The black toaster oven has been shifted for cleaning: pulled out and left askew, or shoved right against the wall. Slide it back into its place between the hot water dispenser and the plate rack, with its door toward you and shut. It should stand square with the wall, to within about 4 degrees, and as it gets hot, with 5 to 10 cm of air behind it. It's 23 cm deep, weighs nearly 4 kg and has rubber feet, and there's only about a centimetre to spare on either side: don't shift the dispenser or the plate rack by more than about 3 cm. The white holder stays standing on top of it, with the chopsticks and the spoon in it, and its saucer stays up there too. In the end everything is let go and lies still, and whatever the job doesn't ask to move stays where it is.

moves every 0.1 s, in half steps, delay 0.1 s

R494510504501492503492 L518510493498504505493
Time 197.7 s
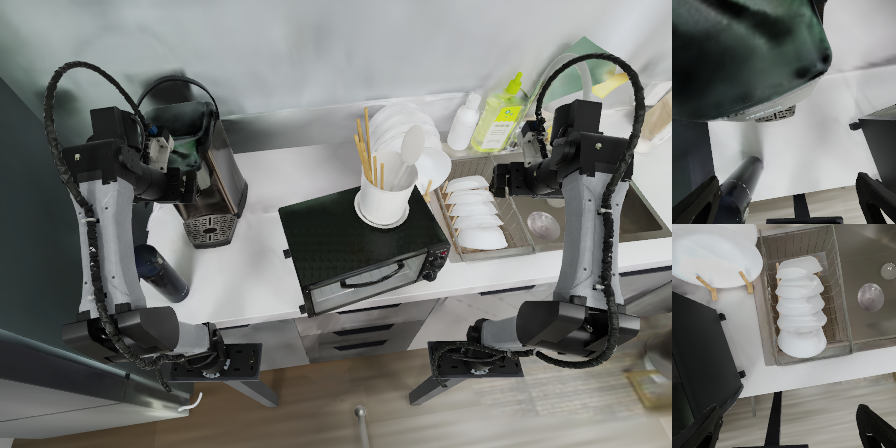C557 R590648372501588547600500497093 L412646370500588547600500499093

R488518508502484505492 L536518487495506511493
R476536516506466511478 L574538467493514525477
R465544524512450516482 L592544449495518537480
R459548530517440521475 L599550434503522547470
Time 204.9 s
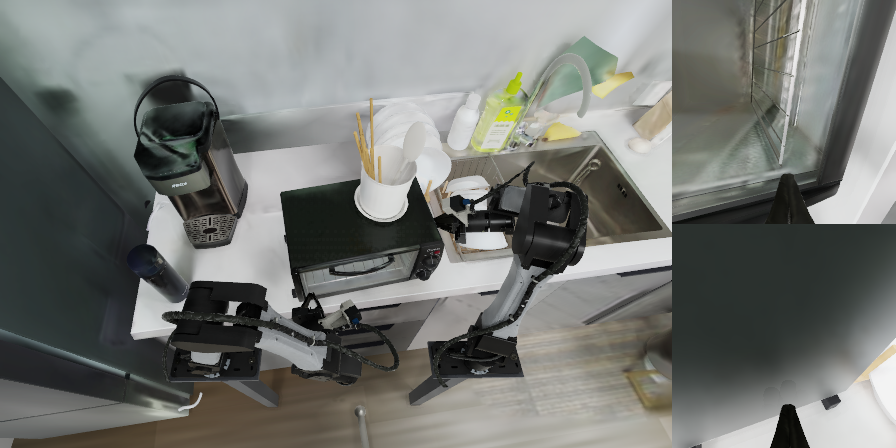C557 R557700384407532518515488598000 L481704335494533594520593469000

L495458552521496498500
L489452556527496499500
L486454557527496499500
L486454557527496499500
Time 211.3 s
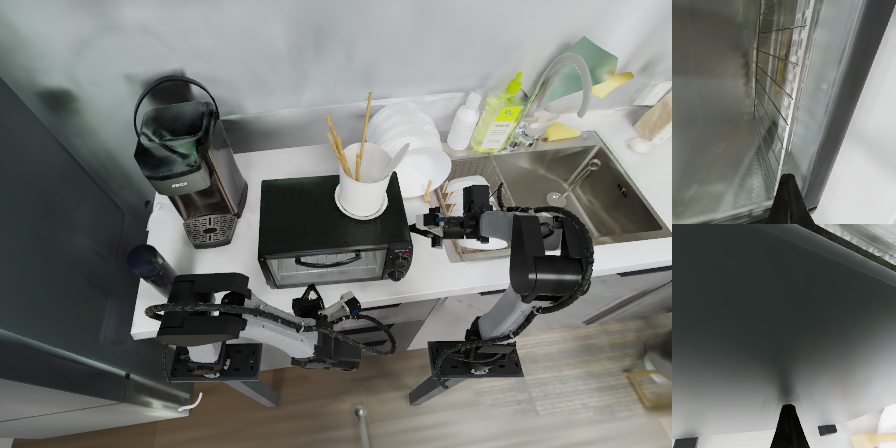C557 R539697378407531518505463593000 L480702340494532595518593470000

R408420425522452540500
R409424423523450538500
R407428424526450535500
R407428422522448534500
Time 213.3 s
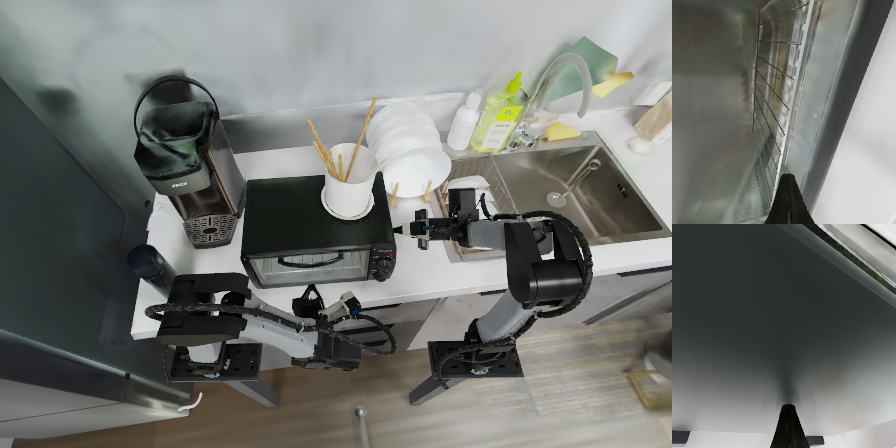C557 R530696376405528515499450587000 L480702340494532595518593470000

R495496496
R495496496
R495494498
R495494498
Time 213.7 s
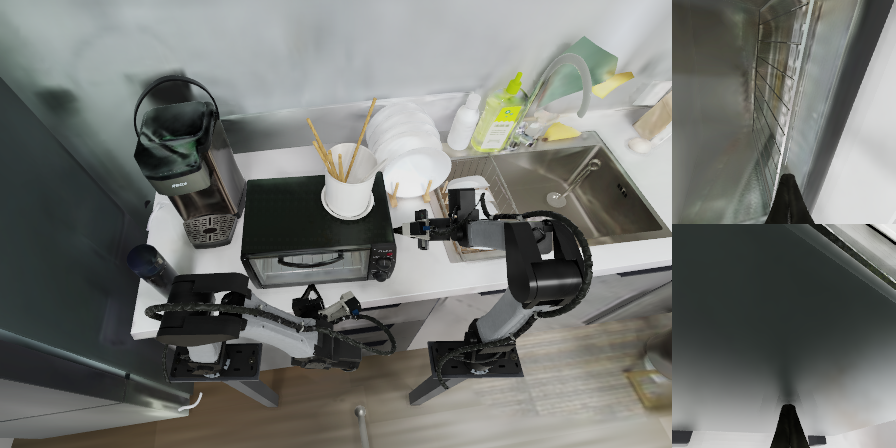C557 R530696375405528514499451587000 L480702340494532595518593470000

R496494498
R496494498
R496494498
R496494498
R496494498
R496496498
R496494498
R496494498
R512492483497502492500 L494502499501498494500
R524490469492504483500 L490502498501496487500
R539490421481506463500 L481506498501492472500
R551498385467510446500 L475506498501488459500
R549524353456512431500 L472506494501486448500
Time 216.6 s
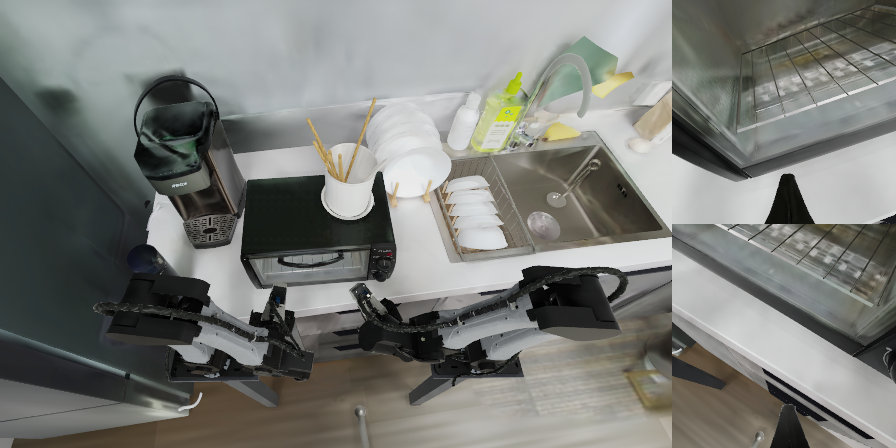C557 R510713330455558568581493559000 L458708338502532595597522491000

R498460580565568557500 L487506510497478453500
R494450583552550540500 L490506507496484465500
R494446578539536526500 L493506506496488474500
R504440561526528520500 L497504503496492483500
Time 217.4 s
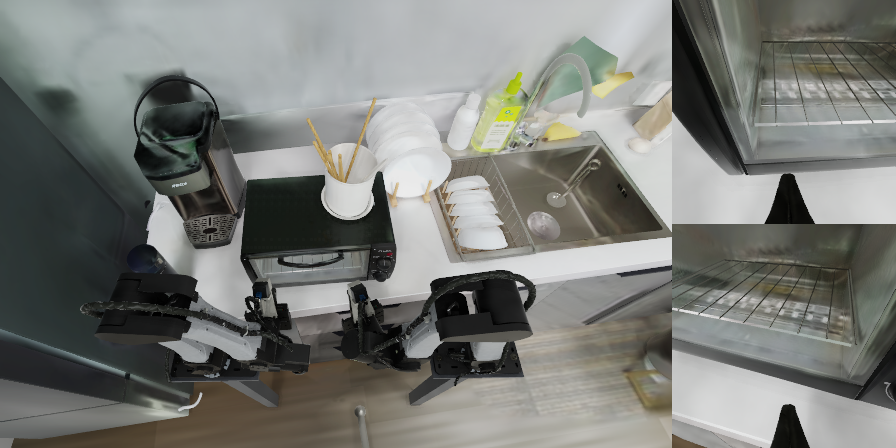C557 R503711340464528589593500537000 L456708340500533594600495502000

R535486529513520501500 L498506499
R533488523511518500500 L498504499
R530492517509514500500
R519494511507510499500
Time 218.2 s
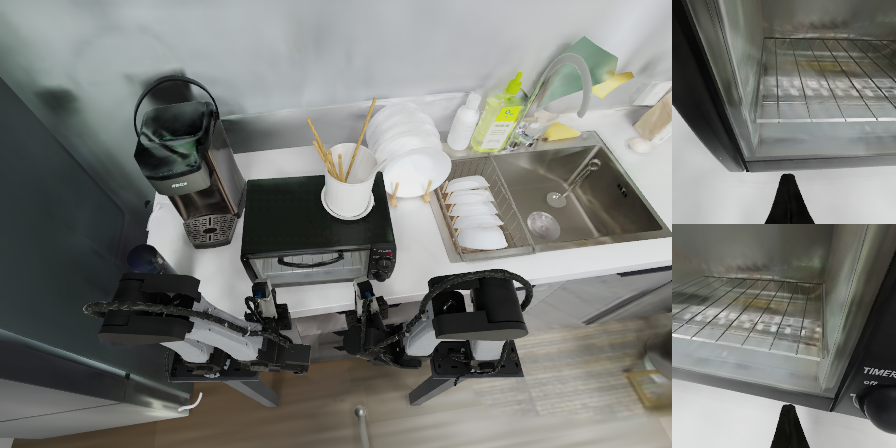C557 R507708344472522594596499528000 L456709339499534594600495503000

hold
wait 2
R498506514496498498500 L499498517
R497506531494498499500 L499496532
R503490543498506505500 L499490537
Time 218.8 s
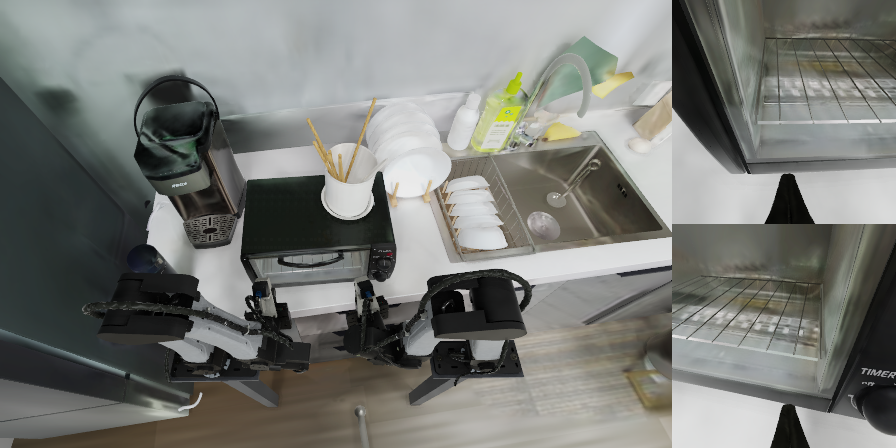C557 R508709345474522594596499527000 L455709341497534594600495505000

R503472543501510512500 L511482531504506500500
R502458536506512516500 L517480525507504499500
R506448542508518521500 L516474529512496492500
R506440551508522526500 L515468535513492486500
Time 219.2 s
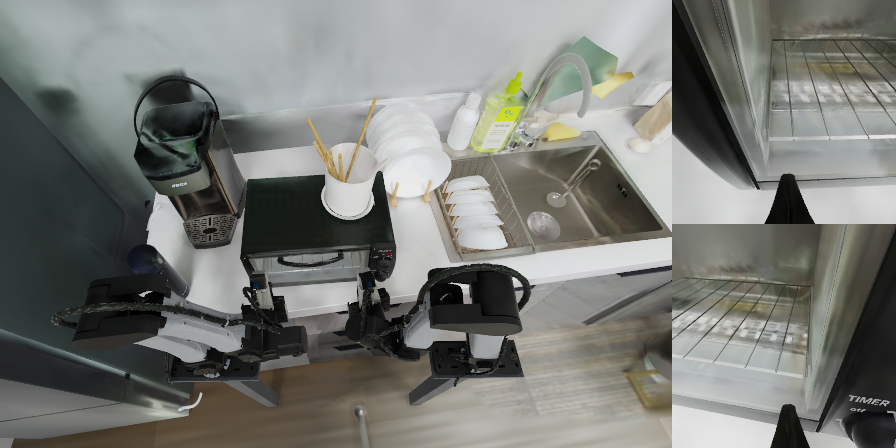C557 R510709350477522595597498524000 L453708344496535593600498505000

R508438556509526528500 L514468532513488480500
R507438560511526529500 L516468533515486476500
R505436563511526531500 L516468533514484473500
R504436570511526531500 L515468535515482471500
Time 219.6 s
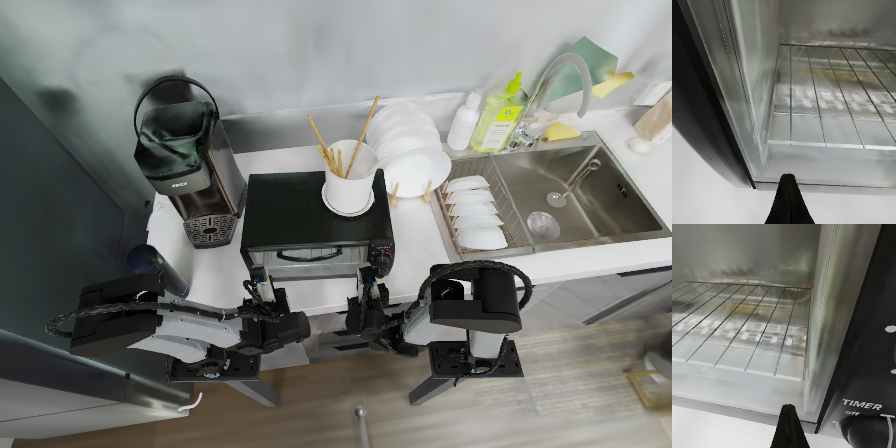C557 R509707352478522595597500523000 L453707348492534594599494511000

R502438575512526533500 L516466538515482471500
R497436586511526535500 L517466545516480468500
R500434600513530536500 L518464549517478466500
R490432603514526539500 L521464557519476462500
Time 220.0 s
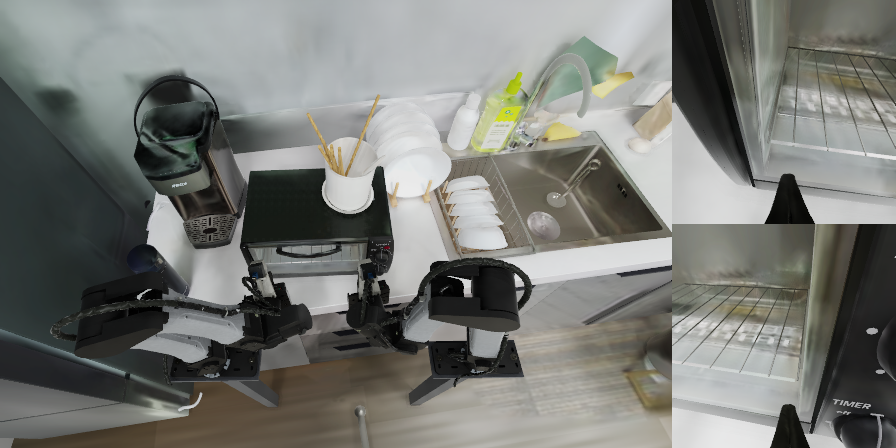C557 R510707355480522596598501520000 L452707351488534593598490517000

R491434605514526539500 L525460563520476459500
R479432607514522539500 L525456572523474453500
R484436600514520537500 L531462555521486463500
R473432602514516539500 L532460562522486459500
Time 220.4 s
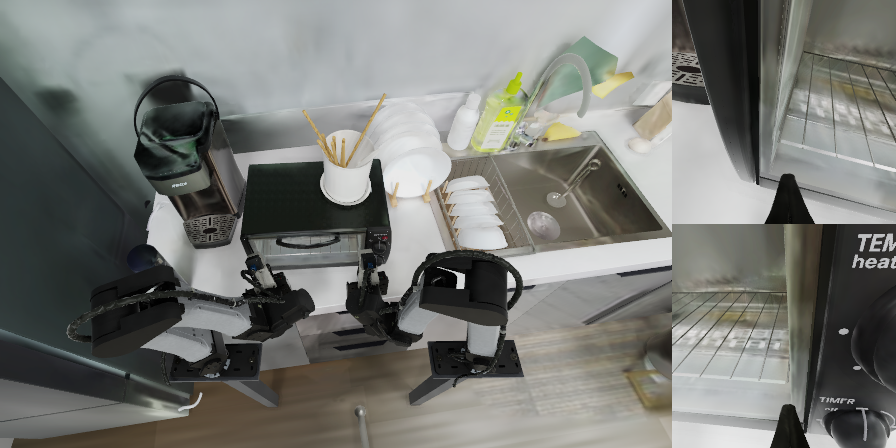C557 R511706362486520597599503514000 L451707356480532592595485526000

R473432595514512537500 L533458569525486458500
R469430600514512537500 L533460560521492463500
R463420619517514545500 L531460559520494465500
R456410616519514547500 L534448567524492460500
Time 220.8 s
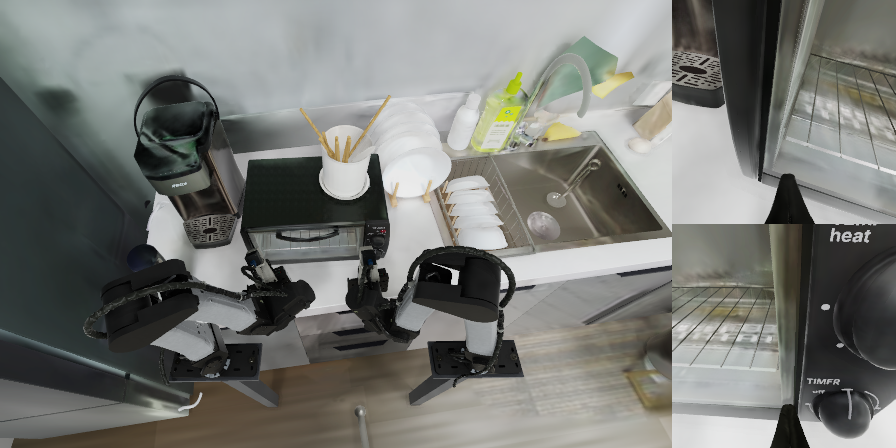C557 R512707366490520597599502510000 L450707360475531592593482532000

R500500500500500500500 L500500500500500500500
R500500500500500500500 L500500500500500500500
R506506487 L501492507505498493500
R499498493 L501490512506496492500
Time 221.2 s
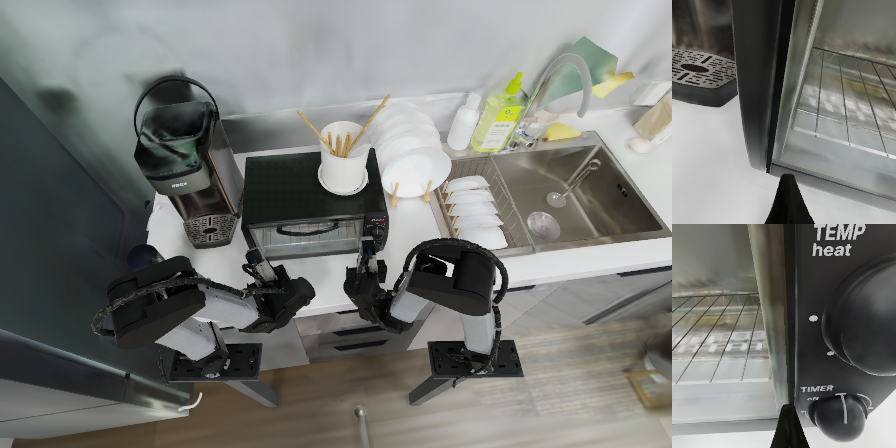C557 R513707370494519598600502506000 L449708361472532590592483534000

R493494495 L508492508506500492500
R493494495 L508492506505500493500
R493494495 L508492506505500493500
R493494495 L508492506505500493500
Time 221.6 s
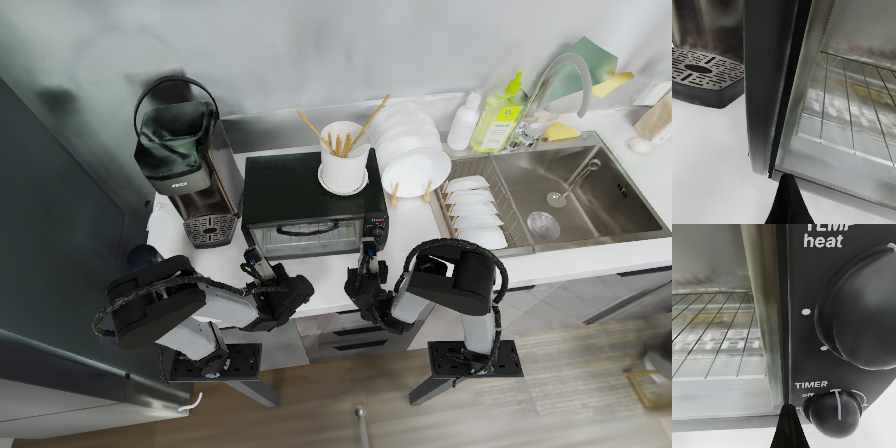C557 R514708370494520598600501506000 L448708361471532590592482535000

R493494497 L508492506504500495500
R495494498 L505494504
R496494498 L504496502
R496494498 L502496501
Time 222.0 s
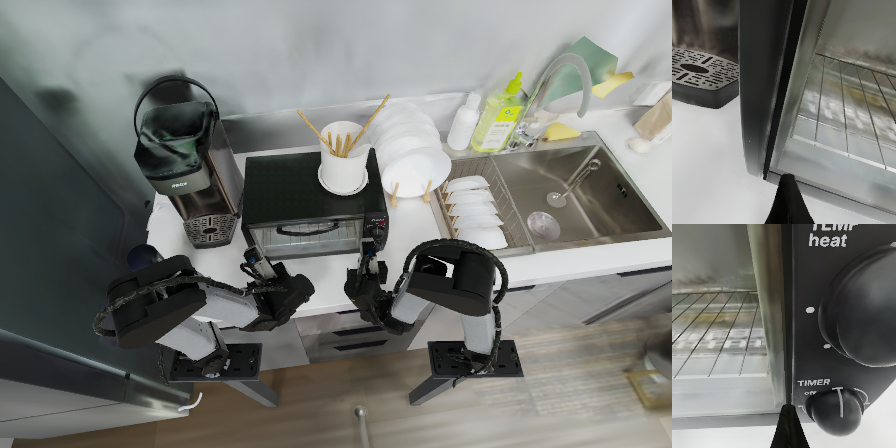C557 R513708369494520598600501506000 L449708362472531591591479535000

R496496498
hold
hold
hold
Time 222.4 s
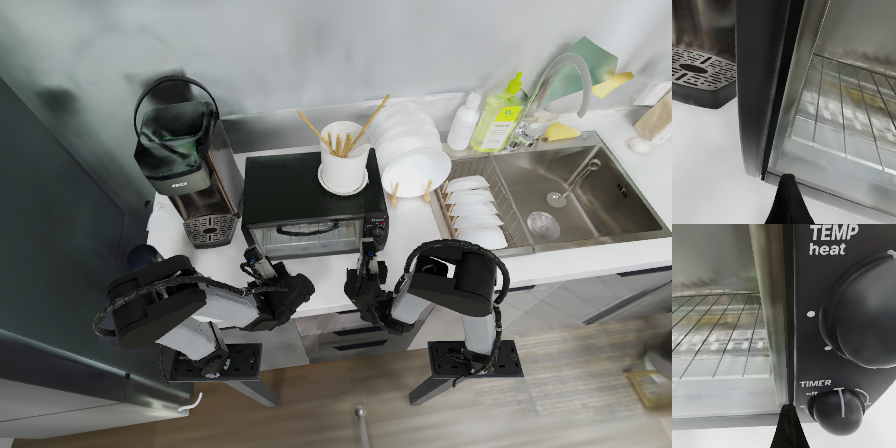C557 R513707369493519598600503506000 L449707362472531591591479535000

hold
R474504491500492500500 L517500501504502491500
R448506479499484502500 L536496503509504480500
R442502488499482502500 L535492511511504474500
R448502504499482502500 L528488517512504473500
R475490526502494505500 L514482523510502476500
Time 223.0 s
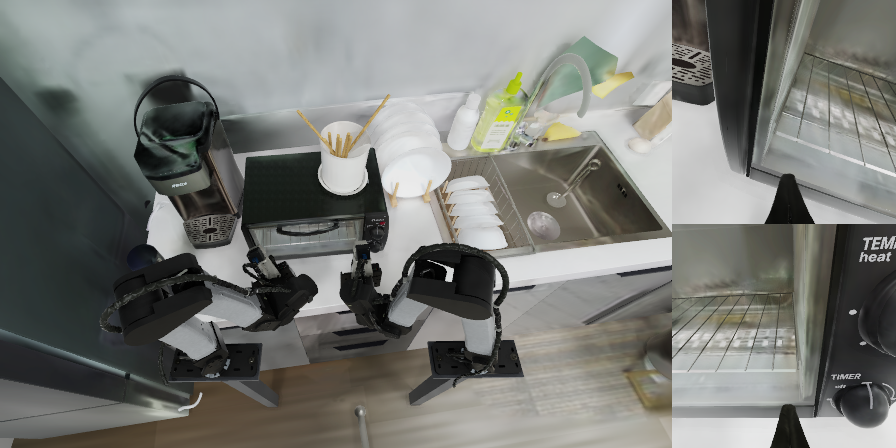C557 R507706367487519597599505512000 L453707363476530592590473533000

R489474541506502511500 L508484526507502484500
R502456551510510517500 L506484527506500487500
R504446552513512521500 L508478532506496485500
R502446545513508519500 L509474534508494482500
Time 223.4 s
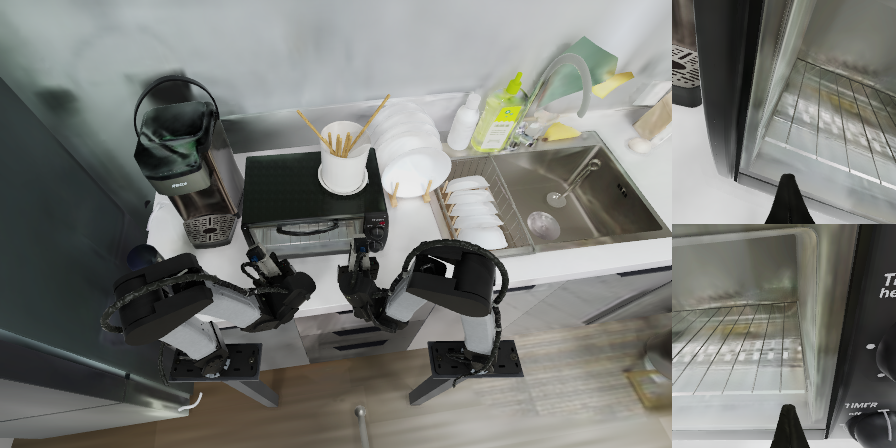C557 R506703370487517598599508512000 L454706364477528593590469531000

R504438552515510522500 L511472535510494482500
R504436556514508523500 L511470535510492482500
R504434561515508526500 L509464543511490479500
R503432569517506527500 L512462547513490480500
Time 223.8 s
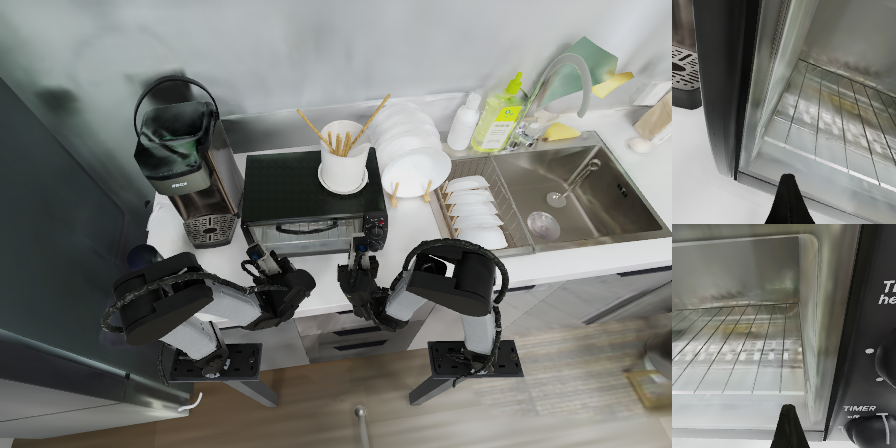C557 R505703371486517598599507513000 L453705366476528593589469533000

R504432570517508527500 L514468539512492483500
R505434572517510527500 L517472536511494485500
R506434575517510527500 L517474536512494483500
R506430581518512528500 L516474538510494482500
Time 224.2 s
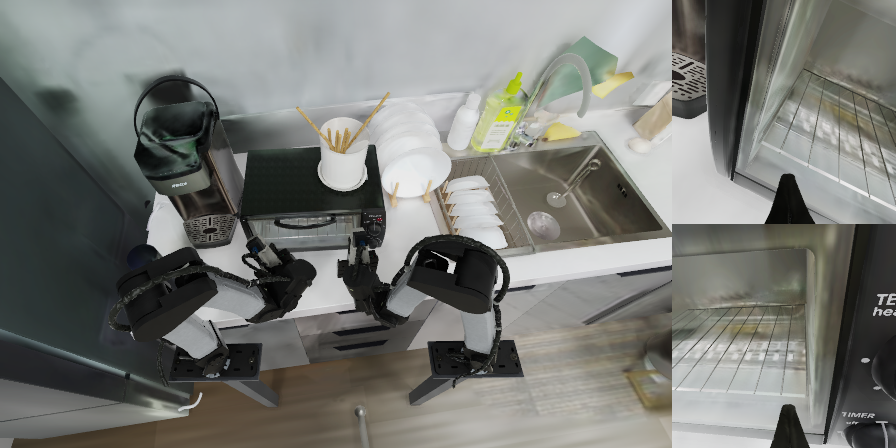C557 R505702374483517597598508516000 L453703370472527592587467536000

R505428587518512528500 L516474542511494481500
R506428590518512528500 L516476542510496482500
R503428597518512528500 L517476547511498481500
R505432594518514528500 L516478544512500483500
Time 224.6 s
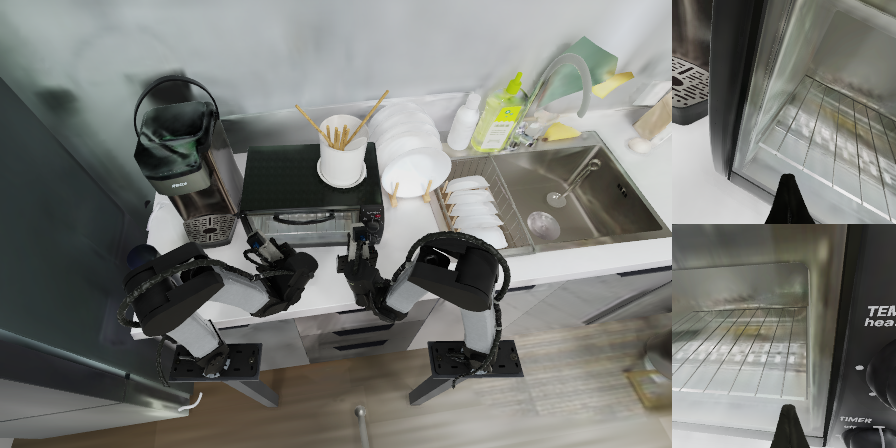C557 R504701377481516597598510517000 L453701374468525591585464540000

R505438587517516525500 L514482539508504486500
R504438585517516525500 L514484539508504486500
R510434596517520525500 L513484541508504486500
R501436597517518525500 L510482548509504484500
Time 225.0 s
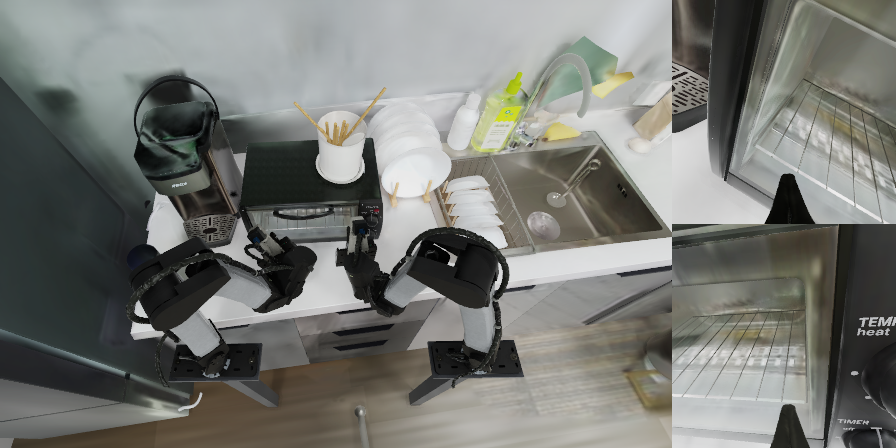C557 R504700380482516597598511517000 L453701376467524591584464540000

R499428607518518528500 L507478558512504481500
R500436594519514526500 L510476561512504481500
R506440592517512525500 L514480548511506485500
R500440594517512525500 L513478549511508485500
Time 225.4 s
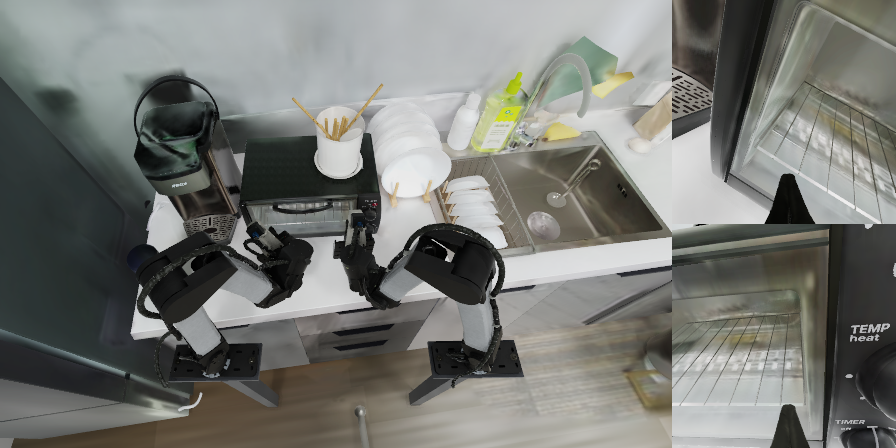C557 R503699384485515598598511513000 L452700381465522591583462541000

R501426616520516529500 L513478554511508485500
R499424622522518529500 L513476560512508483500
R502442590518512523500 L512476553511508485500
R504450580515510520500 L513482541509508489500
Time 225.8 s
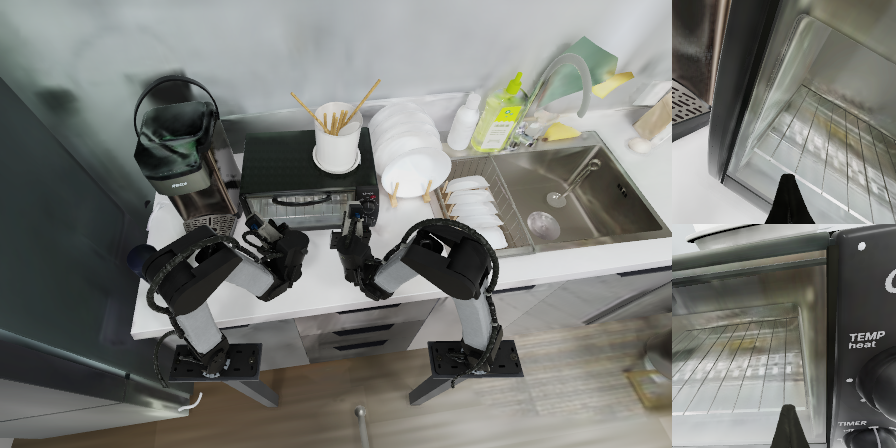C557 R502697391488513598598515510000 L451699387465521591581458541000

R506450581515510520500 L512482542509508489500
R506452586515510520500 L510482546509508489500
R508450586515512520500 L510482546509510489500
R511444605516514522500 L511480551512510488500
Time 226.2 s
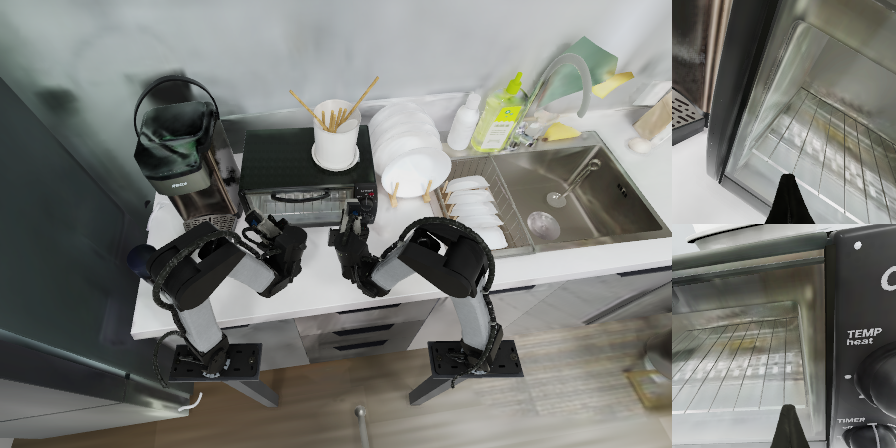C557 R501697393489513599599515509000 L451699389465520591581458541000

R505448603515512522500 L509478559512510488500
R504434624519516526500 L509476559512510488500
R502432625518516528500 L509474565513512486500
R509440609517514525500 L508476556512512488500
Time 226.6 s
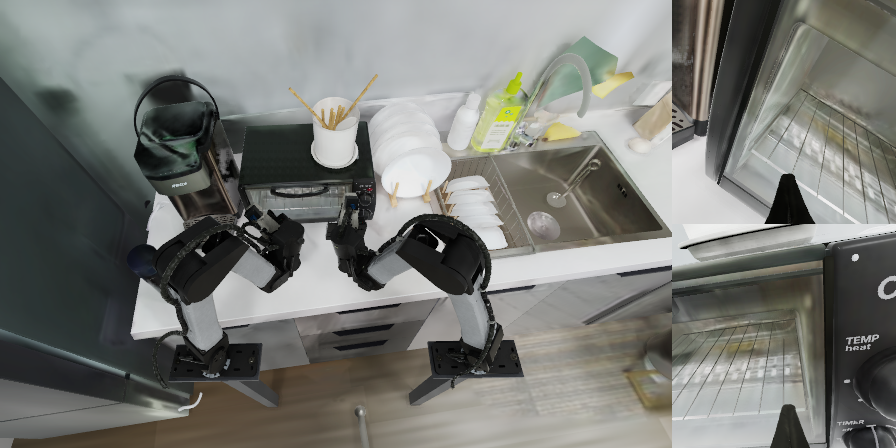C557 R500697397492513599599514506000 L450698394464519592581457540000

R499436613517514525500 L510476557512512488500
R504448591515510522500 L510478552511512490500
R510454583513508519500 L512484542508512492500
R514454578515508520500 L513482534508512492500
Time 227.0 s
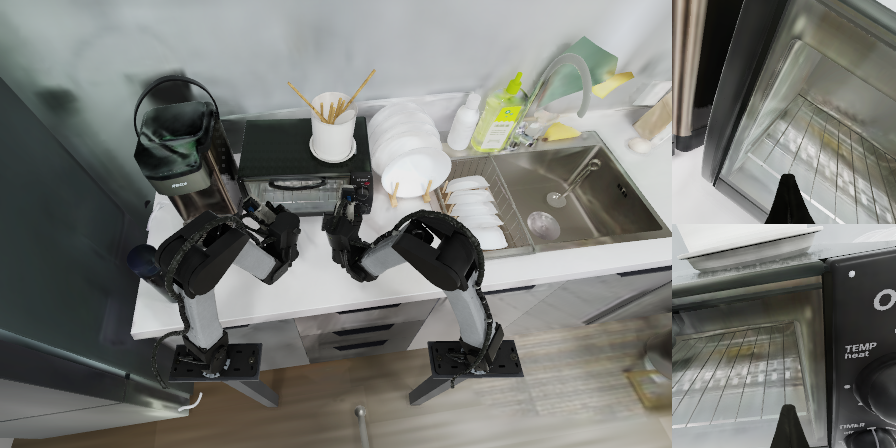C557 R498695403496512599599516502000 L448697400465517592579453539000

R516454579515508522500 L512482533508512492500
R518456578515508522500 L512482533508512492500
R519456581513510521500 L511480535510512493500
R520456579513508519500 L512478533510510493500
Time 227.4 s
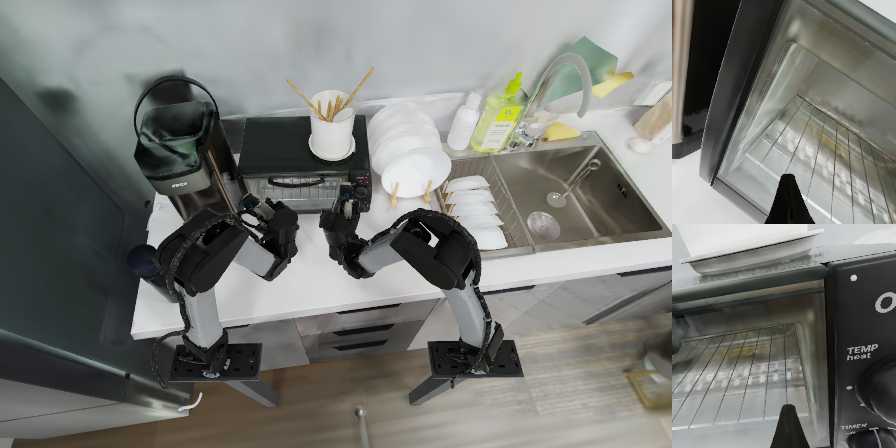C557 R497694405497512599599517501000 L448696402466517593580453538000

R523456578513510519500 L512478533510510493500
R525458578513510519500 L512478532510510493500
R525458577515510520500 L511480529510510493500
R527458573515508520500 L514482523508510492500
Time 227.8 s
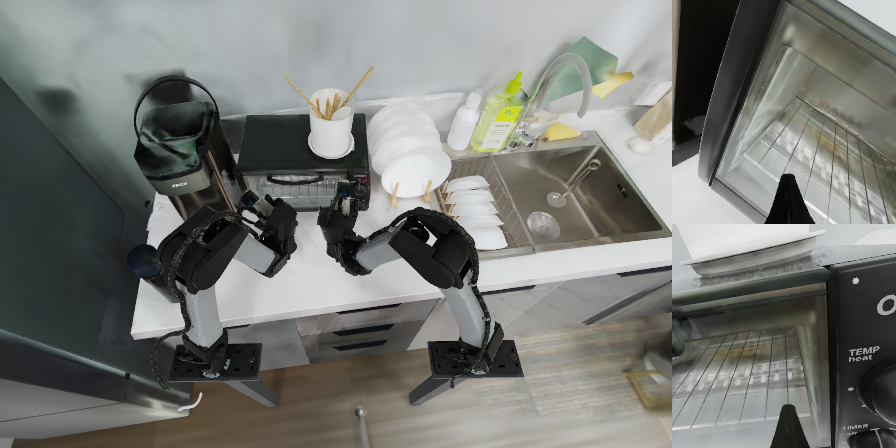C557 R496694407498512599598517500000 L448695405466516593580453537000

R529458569513508519500 L513484519508510492500
R529454569513508519500 L513484519508510492500
R500500500500500500500 L500500500500500500500
hold
R504500502
R503500503
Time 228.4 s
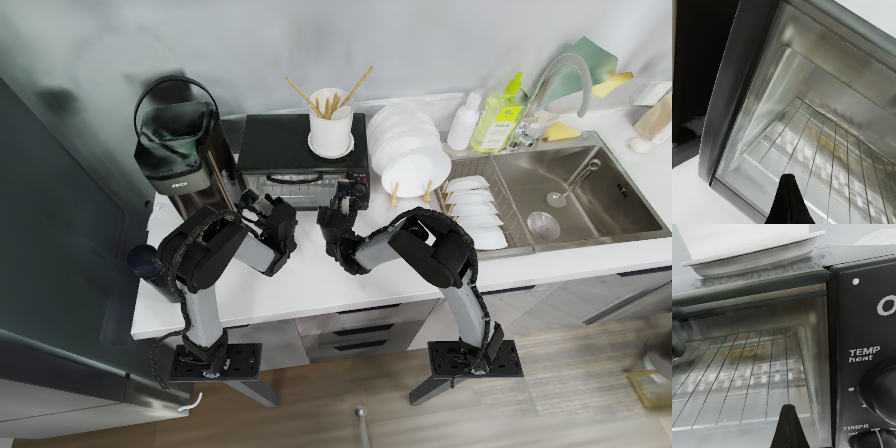C557 R496694407498512599598518500000 L447695405466516593580453538000

R505500504
R505500504
R505500504
R503500503
R503500503
R503500503
R503500503
hold
hold
R503500503
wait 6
R503502499 L510492482500500489514
R503506497499504502500 L518488464499500478509
R504514491498506505500 L533468436498498451528
R504524486497508507500 L545450413497498431520
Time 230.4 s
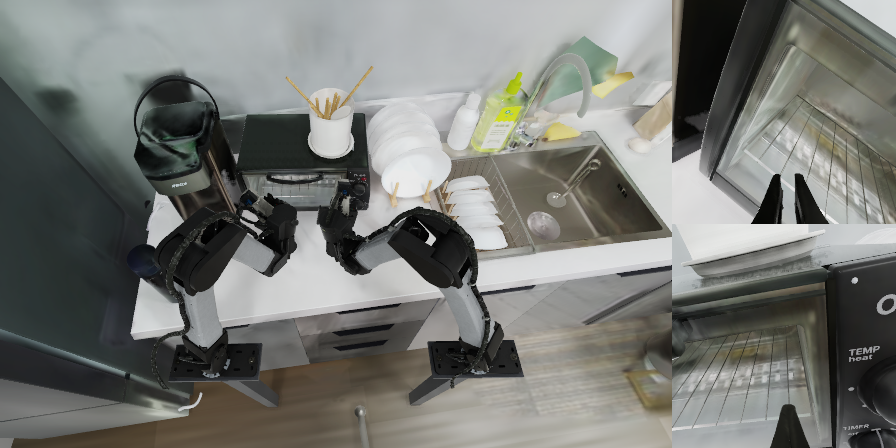C557 R496694407498512599598519500000 L449694403467518593577448537014

R505534485496512509500 L541444411491496420535
R505542485494512508500 L528454421484494417523
R502552486492512508500 L521466457477492418527
R497562486491512505500 L520472480473496416515
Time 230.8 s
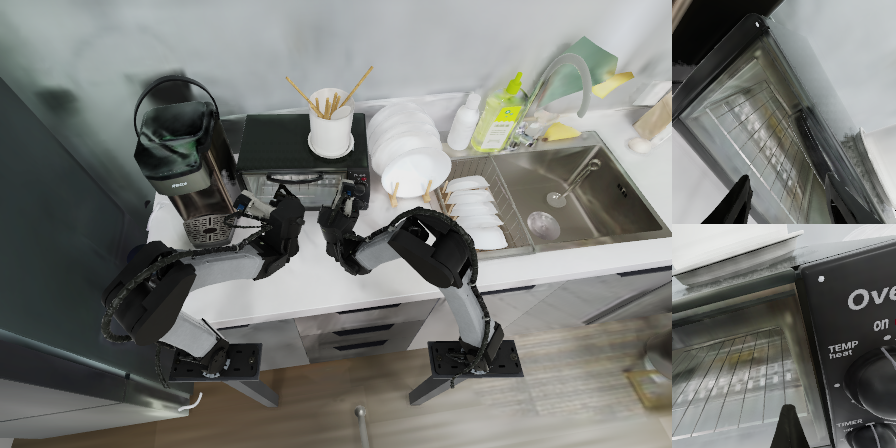C557 R497695407501512599597526496000 L459678394480525595548418531055

R494564489491512505500 L519486506473500423514
R492558492492512503500 L516494524475502428507
R489542495494508504500 L513504525478502445505
R489532495497506503500 L515508522483504460500
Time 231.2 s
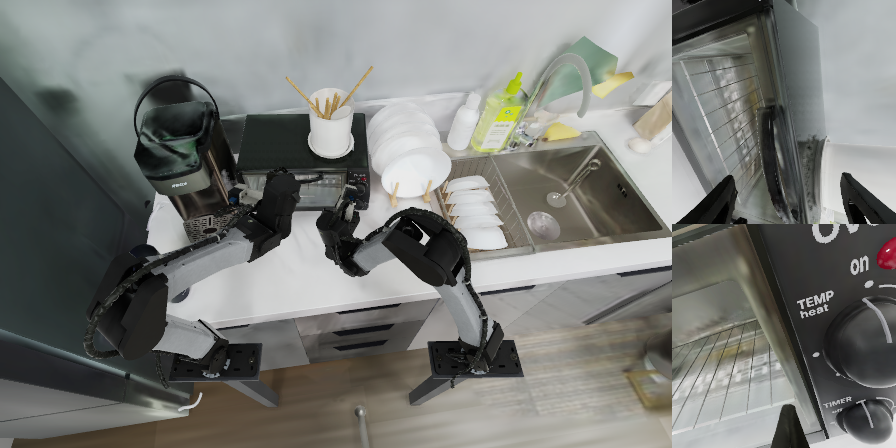C557 R499701407506515599595529489000 L461669398492536593512408537073

R488530493 L515522506485504478500
R488530493495502496500 L508524497487504490500
R488530493496502494500 L503520493491502496500
R488528493496502494500 L501514494492500499500
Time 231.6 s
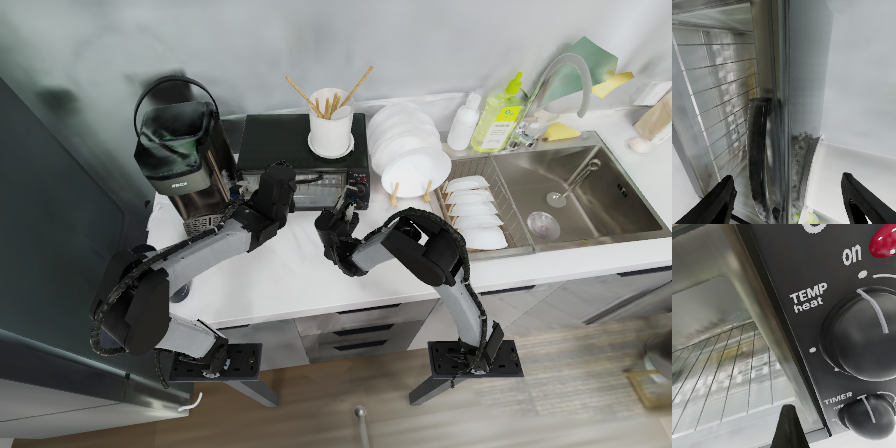C557 R498701407507515599594532488000 L463670400499541591500409541073

R488526493496502494500 L498512495494498499500
R490524493496500494500 L496512494493498501500
R494516493 L498510495
R496504494 L497506497
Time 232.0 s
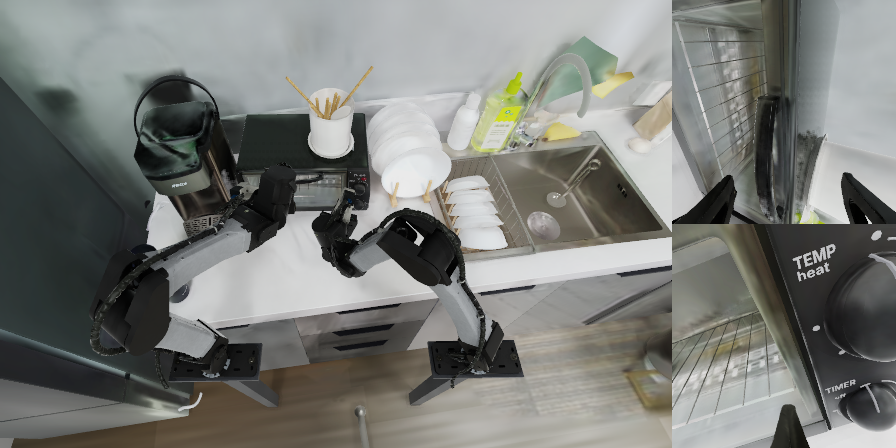C557 R498704407508517598595530487000 L463671400499543591500409543073

R497496497
R496494498
R495494498
R495496498
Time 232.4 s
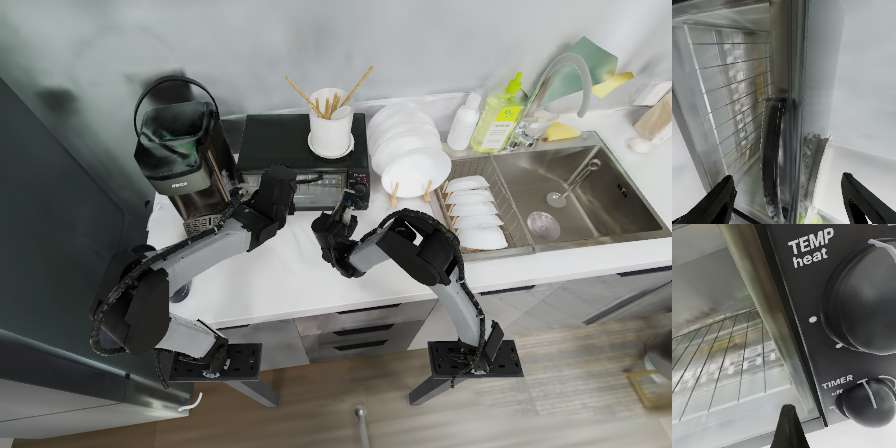C557 R498705407509517598595529486000 L463672399499544590500410544073

R496496498
hold
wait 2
L497504521
L496510540502502501500
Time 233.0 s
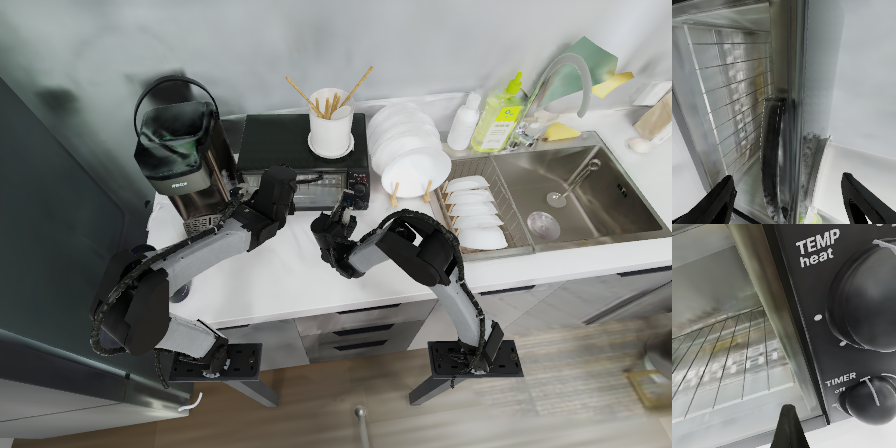C557 R497705406509517598595529487000 L463672399499544590500410544073

L495514550
L501512548
L509502534505506498495
L511494525505506498495
